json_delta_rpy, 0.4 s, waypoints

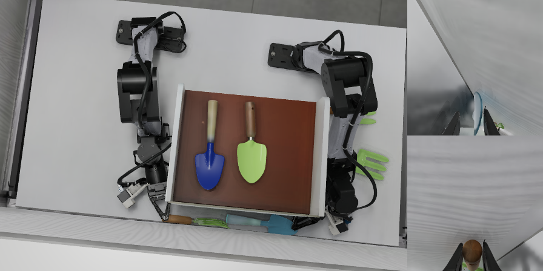R 517 -94 61, 93 36 -1, 3 -12 -99, 21. L 479 269 32, 75 -40 -53, 53 -13 84, 25. Camera 484 9 1367, -15 -2 -99, -16 99 0

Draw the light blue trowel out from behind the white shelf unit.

{"right": {"position": {"x": -0.1, "y": 0.0, "z": -0.1}, "rotation": {"roll": 0.0, "pitch": 0.1, "yaw": 0.0}, "grip": 0.00}, "left": {"position": {"x": 1.2, "y": -1.1, "z": 4.9}, "rotation": {"roll": 0.0, "pitch": -0.1, "yaw": -0.5}, "grip": 0.00}}
